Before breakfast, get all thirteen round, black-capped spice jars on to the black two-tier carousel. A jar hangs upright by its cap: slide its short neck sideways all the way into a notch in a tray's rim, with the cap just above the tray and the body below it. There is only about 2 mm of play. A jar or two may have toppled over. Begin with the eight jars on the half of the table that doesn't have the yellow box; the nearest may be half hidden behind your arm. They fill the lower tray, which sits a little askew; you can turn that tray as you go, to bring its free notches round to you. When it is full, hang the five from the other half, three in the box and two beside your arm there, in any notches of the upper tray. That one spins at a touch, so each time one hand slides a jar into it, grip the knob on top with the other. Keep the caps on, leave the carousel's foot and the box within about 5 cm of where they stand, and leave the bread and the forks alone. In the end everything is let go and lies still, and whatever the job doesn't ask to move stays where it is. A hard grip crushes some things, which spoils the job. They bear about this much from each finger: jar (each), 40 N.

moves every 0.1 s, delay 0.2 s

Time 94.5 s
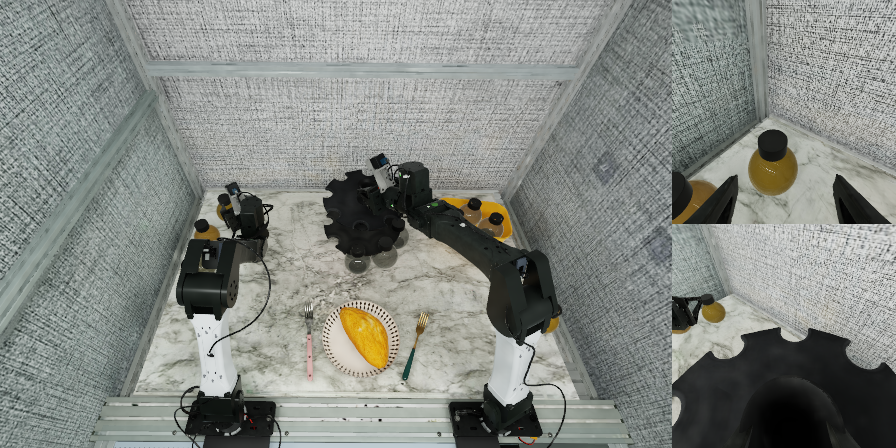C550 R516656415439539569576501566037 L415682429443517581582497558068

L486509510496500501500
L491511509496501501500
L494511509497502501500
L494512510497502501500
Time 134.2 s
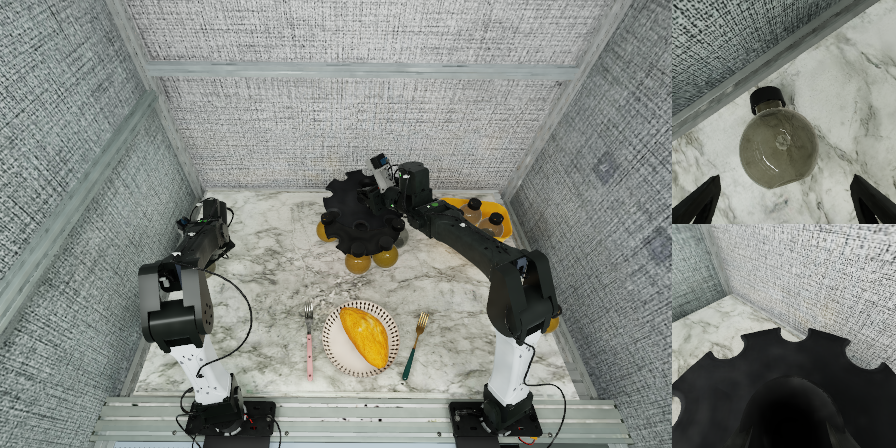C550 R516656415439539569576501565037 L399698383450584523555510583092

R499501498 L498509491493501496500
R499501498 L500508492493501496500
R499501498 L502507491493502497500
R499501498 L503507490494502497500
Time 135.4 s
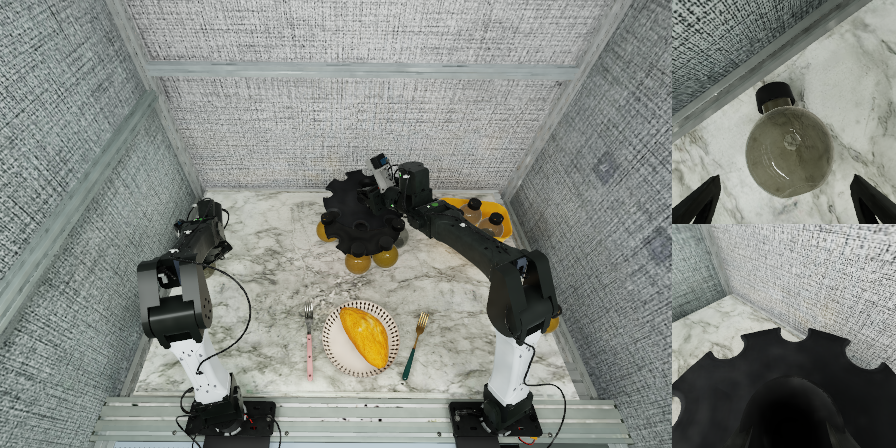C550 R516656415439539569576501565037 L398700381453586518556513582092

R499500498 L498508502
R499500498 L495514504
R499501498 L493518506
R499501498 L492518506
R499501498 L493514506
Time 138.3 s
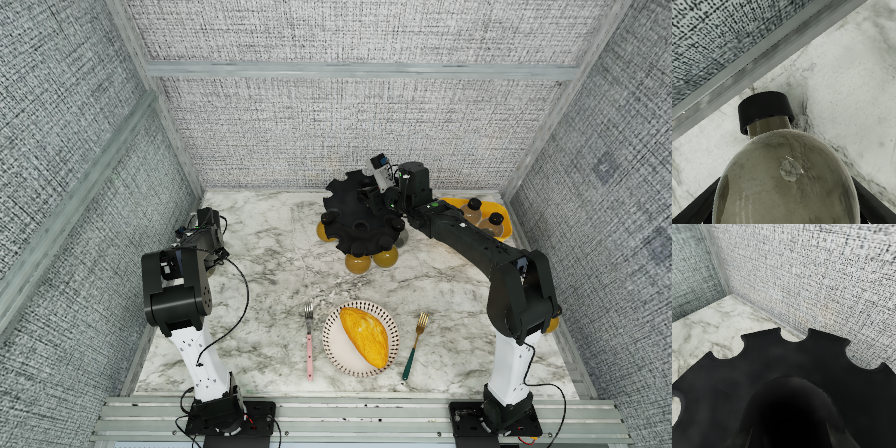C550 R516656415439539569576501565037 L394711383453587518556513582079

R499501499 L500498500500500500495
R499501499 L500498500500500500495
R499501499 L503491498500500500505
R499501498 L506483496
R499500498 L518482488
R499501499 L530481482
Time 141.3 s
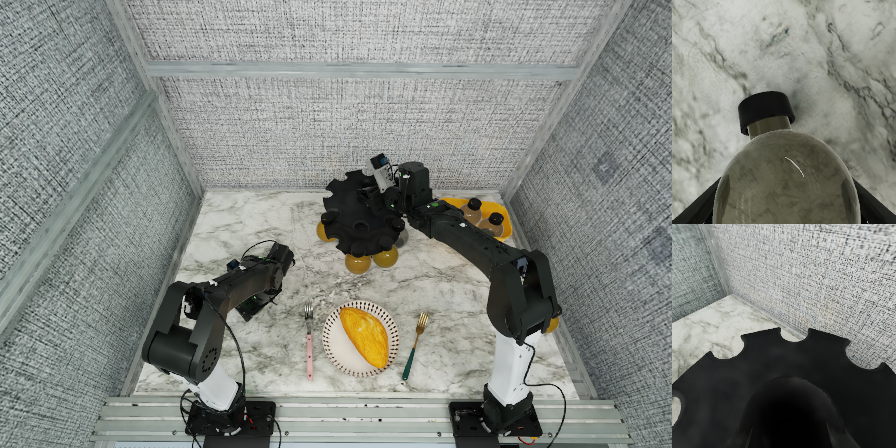C550 R516656415439539569576501565037 L437710354456588518560514579079

R499500498 L499499500503500503500
R499501498 L498499500502500503500
R499501498 L498499500502500503500
R499501498 L498499499502500503500
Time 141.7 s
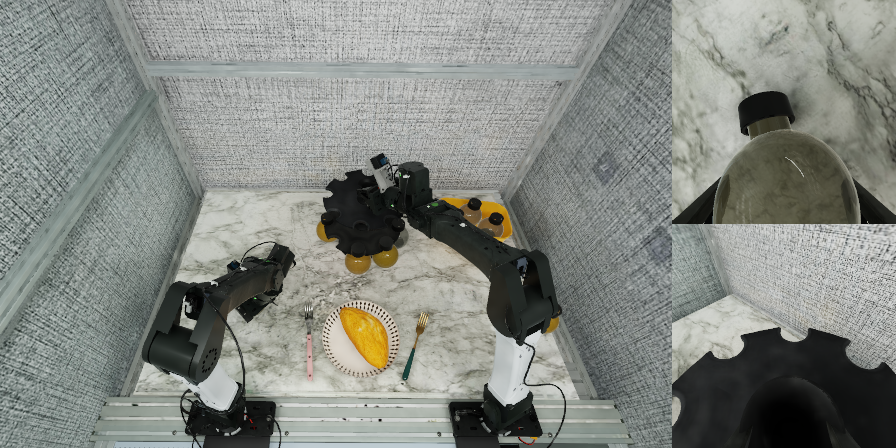C550 R516656415439539569576501565037 L437710354457588519560512579079

R499500499 L498499499
R499500498
R499500499 L499498501
R499501498 L500498501
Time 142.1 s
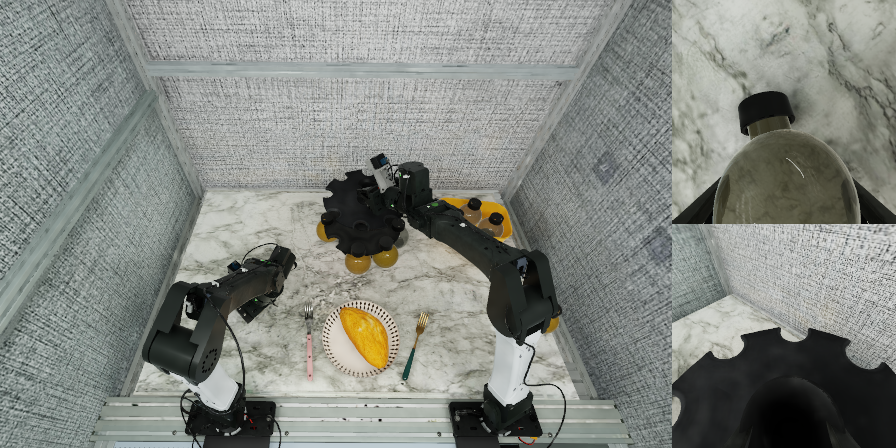C550 R516656415439539569576501565037 L437710354455587520559513579079

R499501498
R499501499
hold
hold
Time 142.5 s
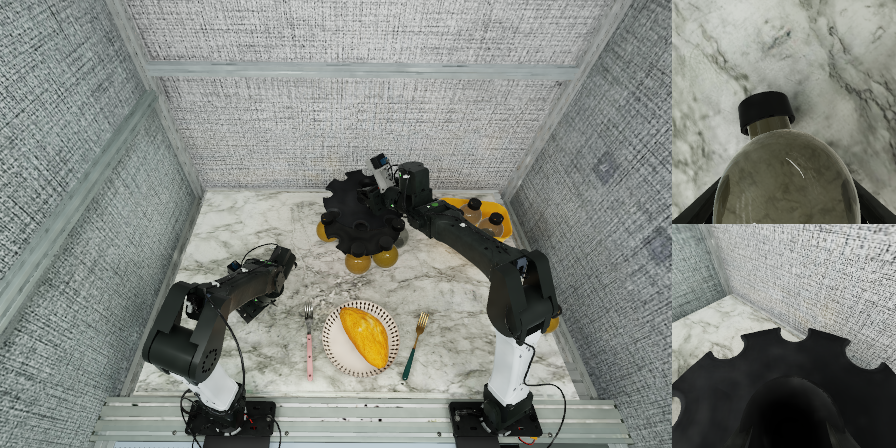C550 R516656415439539569576501565037 L437710354454586520559513580079

R499500498 L500499500500500500514
R499501498 L501499500500500500514
R499501498 L503496499498499498510
R499501498 L505492498496498496500
L507486498493497493500
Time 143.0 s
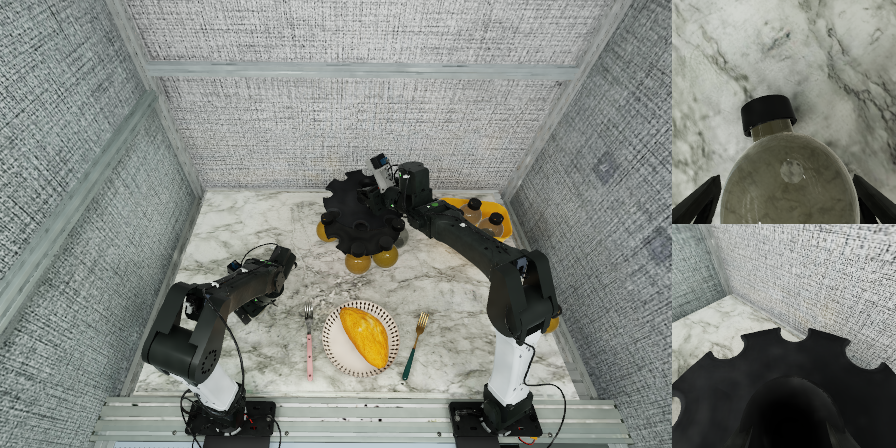C550 R516656415439539569576501565037 L437710354454586520559513580092

R499501499 L510481498491495489500
R499501499 L507481498487493485500
R499500499 L501483497484491482500
R499501498 L492493498482491480500
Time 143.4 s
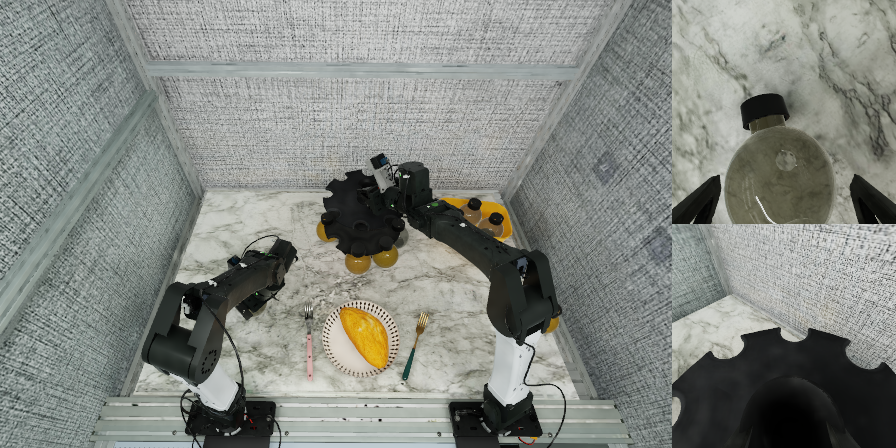C550 R516656415439539569576501565037 L439702357460590515557511582092

R499501498 L489503498480492478500
R499500499 L489508496481494476500
R499501498 L491505496483494474500
R499501499 L492504496486495473500
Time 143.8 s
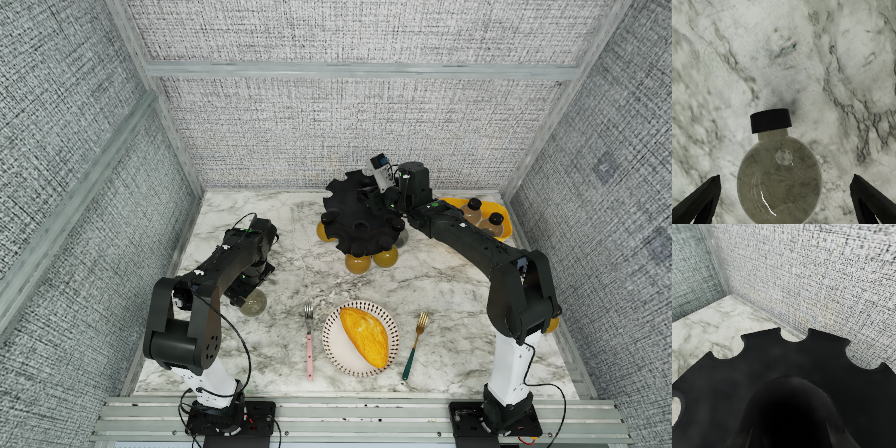C550 R516656415439539569576501565037 L433700359473596501548512587092

R499501499 L492504497488495472500
R499501498 L492506497490495472500
R499501498 L493506498492495472500
R499501498 L495503499495496474500
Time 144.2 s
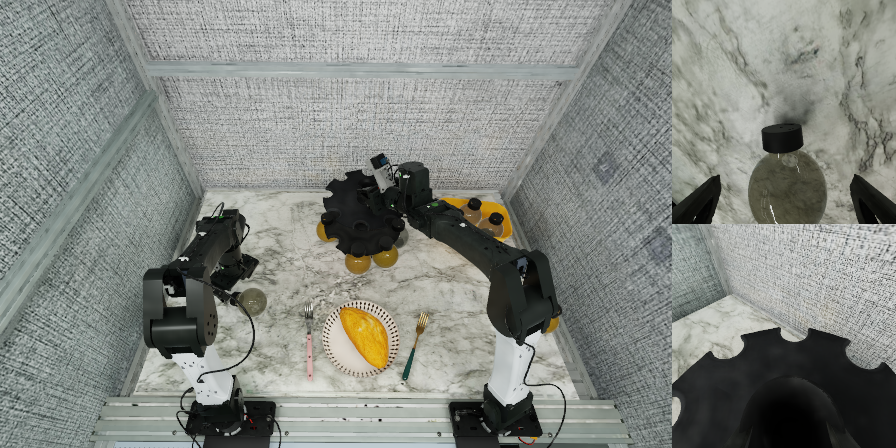C550 R516656415439539569576501565037 L425701359497599490541511591092

R499500498 L497500500497496476500
R499501499 L498499501498497479500
R499501498 L499499502498497481500
R499500498 L501500501498498483500
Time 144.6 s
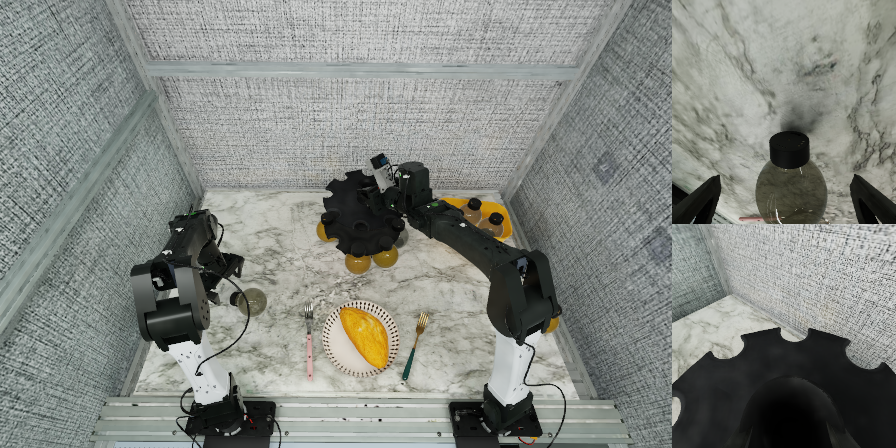C550 R516656415439539569576501565037 L420701359514598489536506593092

R499500498 L504503500499498485500
R499500498 L506507499499498486500
R499501498 L507509500499498486500
R499501498 L507512499499498486500
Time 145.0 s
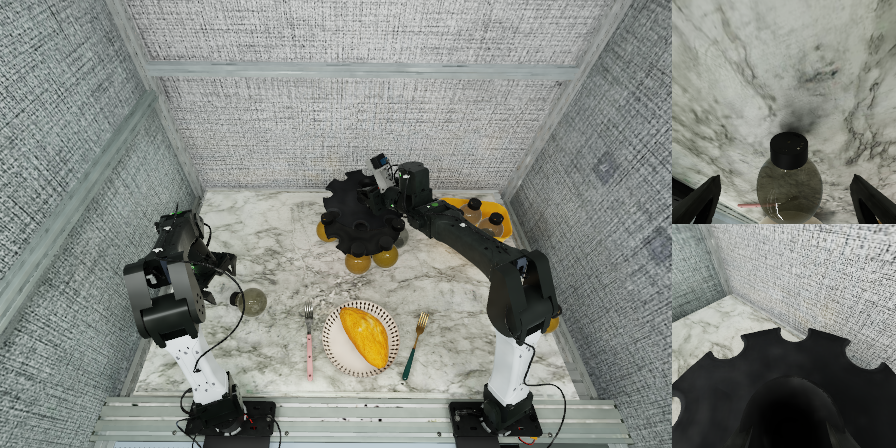C550 R516656415439539569576501565037 L419701360521597489534503594092

R499501499 L507511499499498488500
R499500498 L507508499499499490500
R499501498 L507507500499499492500
R499501499 L507506500499500492500
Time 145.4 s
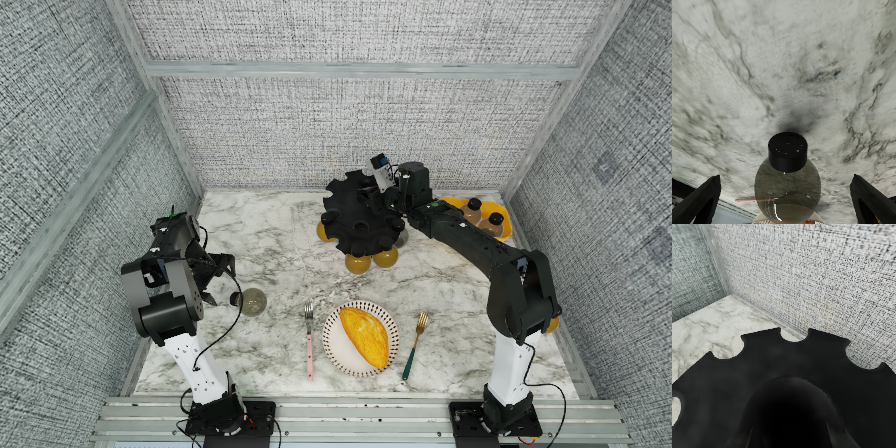C550 R516656415439539569576501565037 L419702360527596490532501595092

R499501499 L506507499499500493500
R499501498 L506506499499500493500
R499500498 L505506499498499494500
R499500499 L503503499499499496500
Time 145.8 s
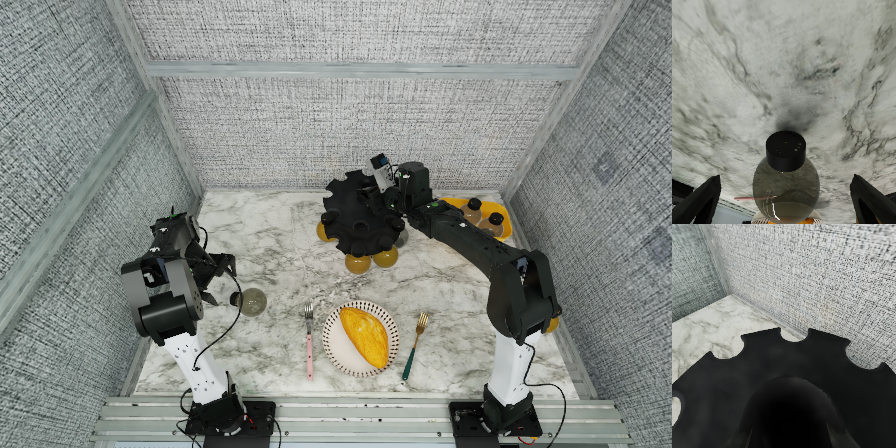C550 R516656415439539569576501565037 L420703360530595490532500595092

R499501499 L502501499
R499500498 L501499499
R499500498
hold
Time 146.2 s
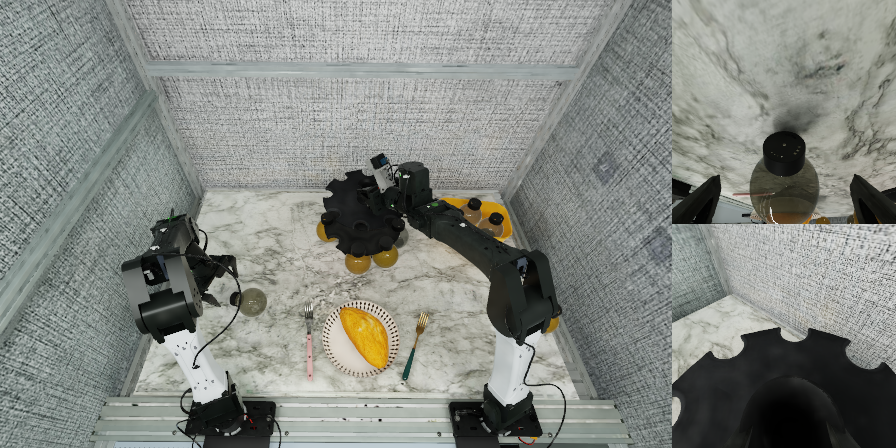C550 R516656415439539569576501565037 L421704360533594490532499595092

hold
R499501499
R499500498
R499500498
R499501498 L503506498499500499495
R499501498 L506513497499499498495
R499501499 L508518497499499498490
R499501499 L507518501501499498490
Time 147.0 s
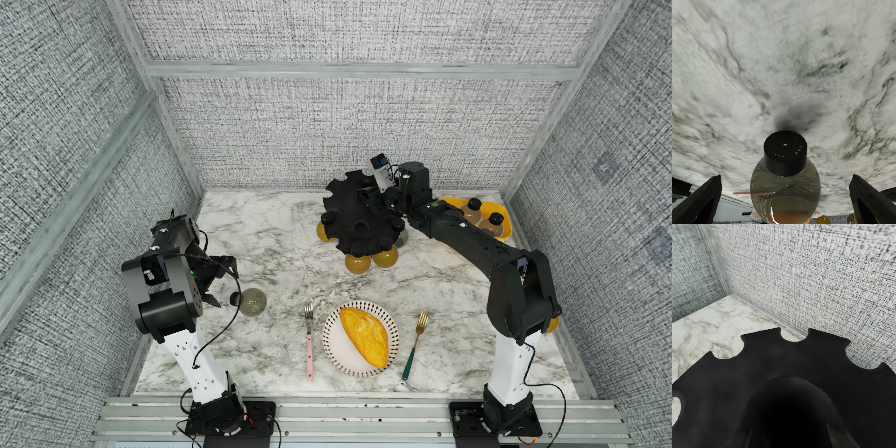C550 R516656415439539569576501565037 L421705358534593488532501595088

R499501498 L506516505502499499490
R499501499 L504512507502499499490
R499501499 L504511507502499500490
R499501498 L504511507502499500490
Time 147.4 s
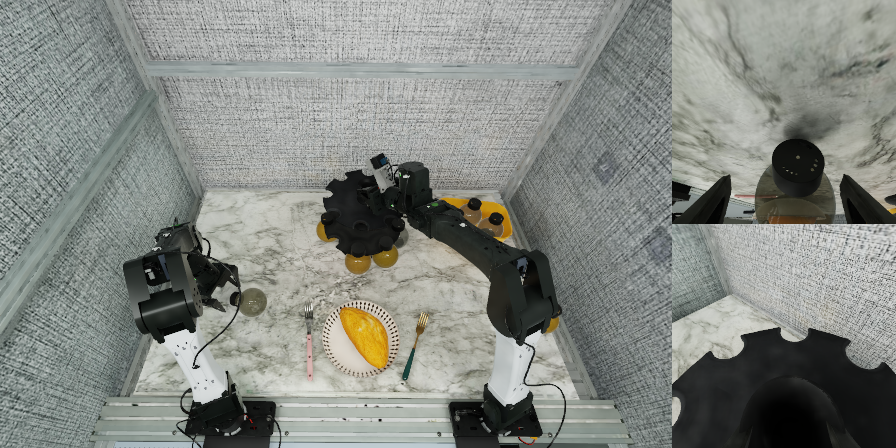C550 R516656415439539569576501565037 L423709357536592487531501595072

R499501499 L505512505501499500490
R499501499 L506512505501499500494
R499500499 L507512505
R499500498 L506510506
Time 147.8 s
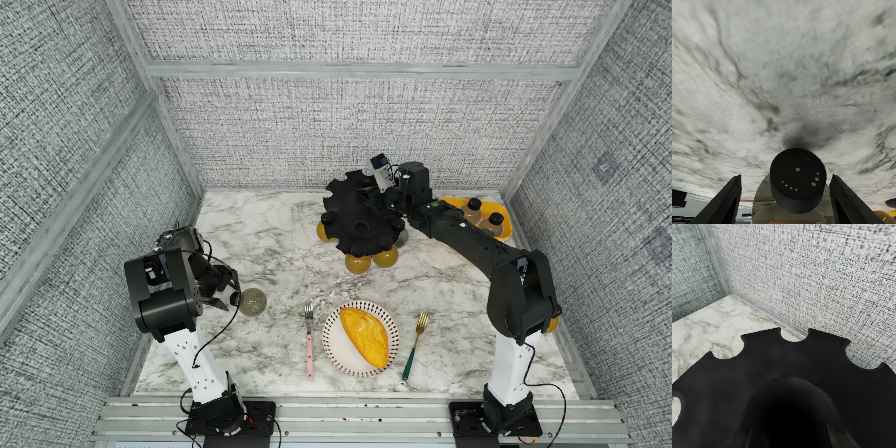C550 R516656415439539569576501565037 L423712356536592488531500595061

R499501499 L505507506
R499501499 L504505507
L504504505
R499500498 L504504505
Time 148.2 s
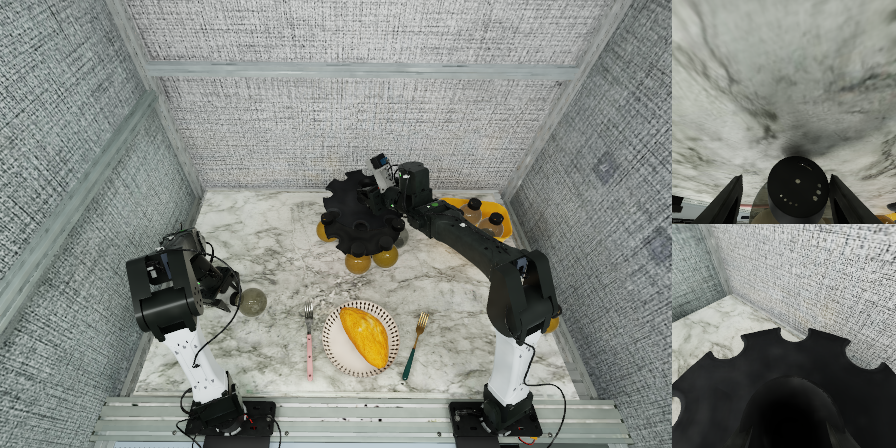C550 R516656415439539569576501565037 L424713357536593488531500595061

R499500498 L504504505
R499501499 L503503504
L502502503
R499501498
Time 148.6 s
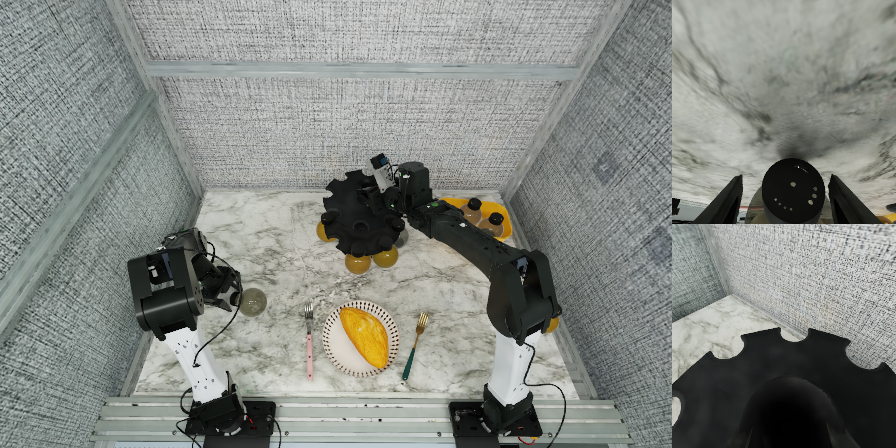C550 R516656415439539569576501565037 L425714357536593488531500595061

R499501498
R499500498
R499500499
R499501498
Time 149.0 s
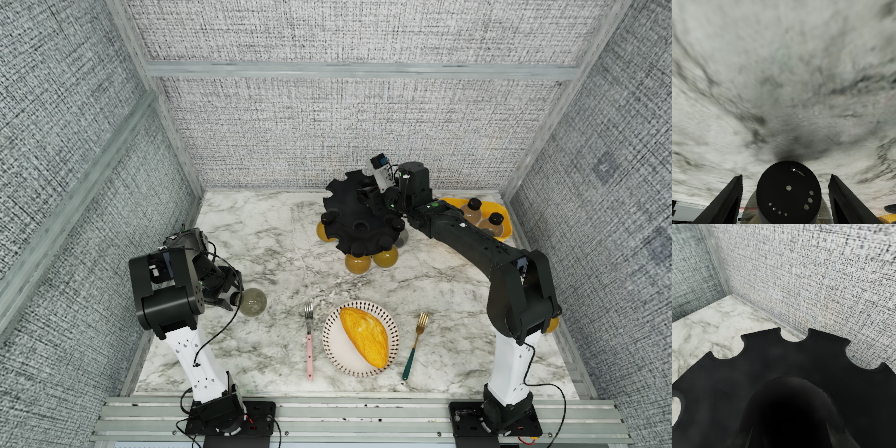C550 R516656415439539569576501565037 L425714358536593489530500595061

R499501498 L499499500500500500495
R499501499 L499499500500500500495
R499501499 L499499500500500500490
R499500498 L500499500500500500490
R499500498 L499499500500500500490
R499501499 L499499500500500500490
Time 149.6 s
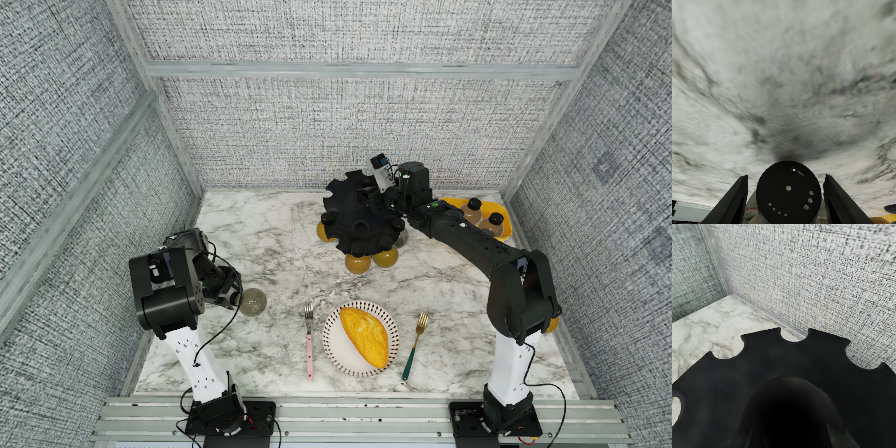C550 R516656415439539569576501565037 L425714358536593489530500595049

R499501499 L500499500500500500490
R499500498 L499499500500500500493
L500499500500500500494
R499501499 L500499500500500500495
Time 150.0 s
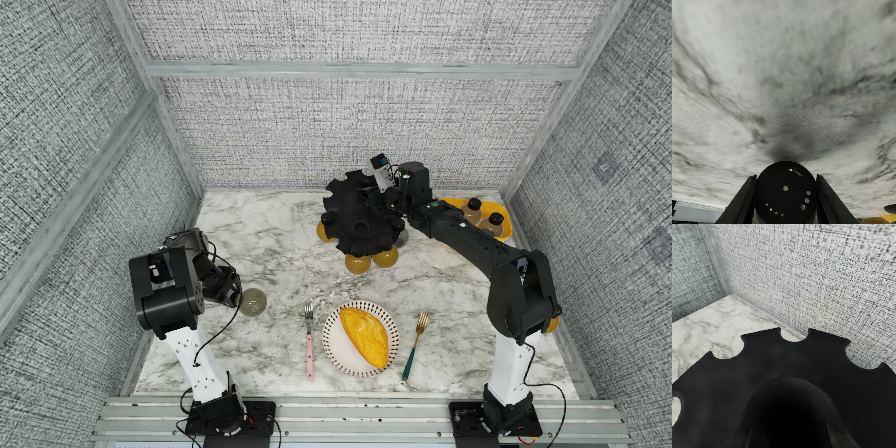C550 R516656415439539569576501565037 L425714358536593489530500595041

R499501499 L500499500500500500495
R499500498 L500491500500500500505
R499501498 L500482500
R499500498 L504475503506504500500
R499501499 L509471505512507500500
R499501498 L517470509519511501500
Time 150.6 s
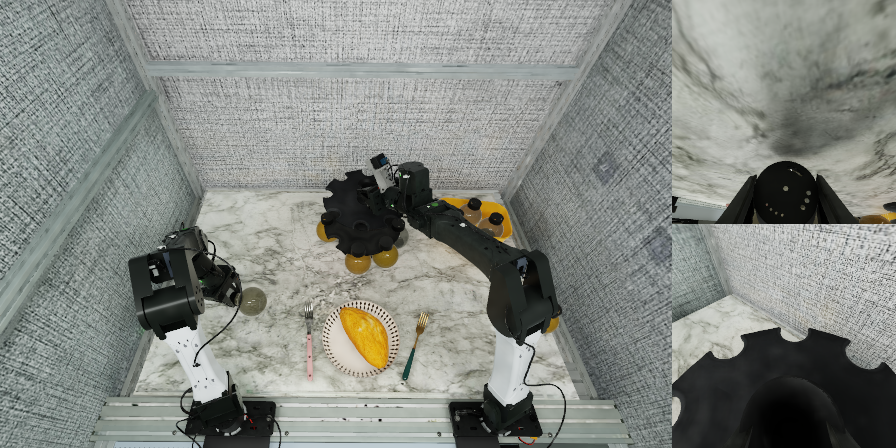C550 R516656415439539569576501565037 L425712358536592488530500595041

R499501498 L523472512523514501500
R499501499 L526480514525516501500
R499500499 L525486518526516501500
R499501499 L522488520527516501500
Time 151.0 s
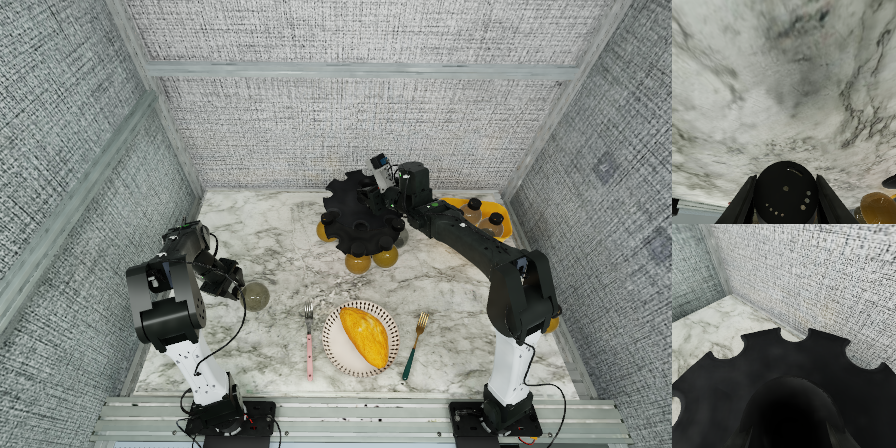C550 R516656415439539569576501565037 L431704360535594500540485590041

R499501498 L521487522529516501500
L520486524530517502500
R499501499 L519485524531517502500
R499501499 L519484525531518502500
